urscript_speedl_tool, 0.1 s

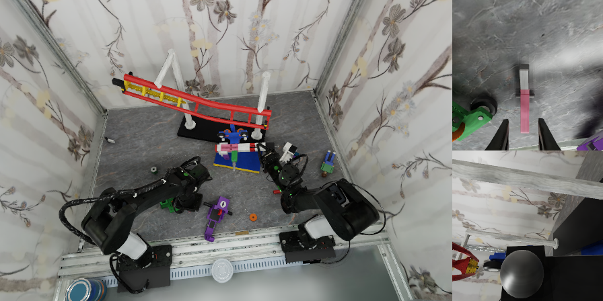R 115 785 472, -45 -2 89, 13 99 9, 19. L -164 922 275, -2 100 -9, 98 0 -22, 29. Camera 961, -2 86 51, 100 2 0

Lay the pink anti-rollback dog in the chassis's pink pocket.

speedl(in_tool([-0.001, 0.004, 0.000, 0.00, 0.00, 0.00]), a=5) # right
rq_move(245) # right
speedl(in_tool([0.001, -0.002, 0.005, 0.00, 0.00, 0.00]), a=5) # left
rq_move(175) # left
